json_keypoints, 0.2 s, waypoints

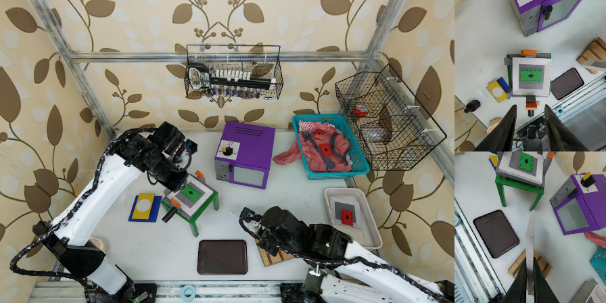R 152 -124 202, 51 44 -74, 82 -52 25, 7. L 269 119 276, 23 -16 -96, -60 -80 -1, 40. Camera -123 -40 907, 63 1 -78, 0 -100 -1
{"right": {"points": [91.1, -176.5, 291.5, 140.4, -117.0, 198.7, 162.9, -131.2, 205.6]}, "left": {"points": [241.1, 138.3, 391.3, 251.0, 94.7, 276.0, 287.2, 142.7, 276.6]}}

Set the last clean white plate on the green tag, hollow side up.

{"right": {"points": [87.9, -167.2, 299.9, 152.5, -87.0, 237.5, 168.2, -94.6, 247.2]}, "left": {"points": [241.1, 138.1, 391.3, 251.1, 94.7, 275.9, 287.0, 142.3, 276.5]}}
